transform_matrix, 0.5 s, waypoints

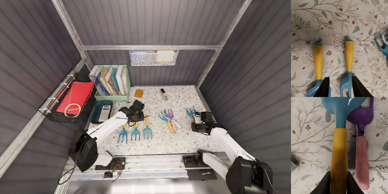R 227 -342 45, 37 -4 -93, -11 -99 0, 24. L 291 103 112, 35 -22 -91, 2 -97 24, 40. Camera -50 59 796, 63 -1 -78, -2 -100 -1
right matrix: 0.922 -0.112 0.371 0.227 -0.105 -0.994 -0.041 -0.342 0.373 -0.001 -0.928 0.045; gripper: 0.024
left matrix: 0.936 0.024 0.350 0.291 0.106 -0.970 -0.217 0.103 0.335 0.240 -0.911 0.112; gripper: 0.040

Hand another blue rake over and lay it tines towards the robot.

right matrix: 0.819 -0.087 0.567 0.243 -0.268 -0.932 0.244 -0.274 0.507 -0.352 -0.787 0.129; gripper: 0.004
left matrix: 0.713 -0.573 0.404 0.272 -0.349 -0.790 -0.504 0.086 0.608 0.218 -0.763 0.151
